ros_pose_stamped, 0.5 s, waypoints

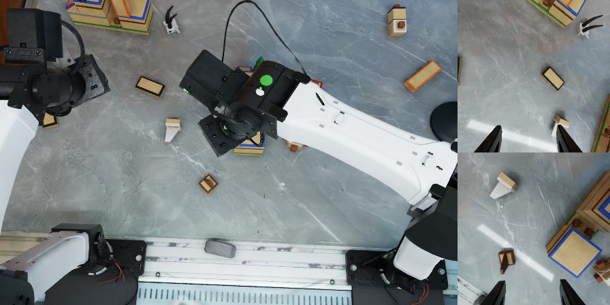R 225 54 154, 20 19 -96, 61 -79 -3, 49. L 298 307 182, 50 -1 -86, 37 -90 22, 53. Camera -30 42 792, 32 0 -95, 4 -100 1
right_pose: {position: {x: 0.2246, y: 0.0545, z: 0.1541}, orientation: {x: -0.939, y: -0.315, z: -0.126, w: 0.060}}
right_gripper: {position: 0.0487}
left_pose: {position: {x: 0.2980, y: 0.3074, z: 0.1817}, orientation: {x: 0.942, y: 0.211, z: 0.255, w: 0.060}}
left_gripper: {position: 0.0527}

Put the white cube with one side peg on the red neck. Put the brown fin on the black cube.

right_pose: {position: {x: 0.4025, y: -0.0552, z: 0.2011}, orientation: {x: -0.962, y: -0.203, z: -0.174, w: 0.061}}
right_gripper: {position: 0.0496}
left_pose: {position: {x: 0.2982, y: 0.3074, z: 0.1817}, orientation: {x: 0.942, y: 0.211, z: 0.254, w: 0.059}}
left_gripper: {position: 0.0525}
